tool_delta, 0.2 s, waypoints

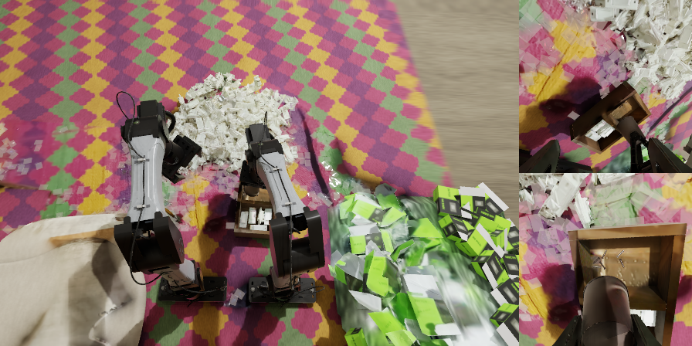R 4 842 399, -13 98 14, 98 15 -13, 42. L -183 755 410, 29 94 19, 59 -33 74, 74. Camera 969, 2 89 46, 100 -2 0

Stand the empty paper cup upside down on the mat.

R519538492483504504498 L518465461509518539501
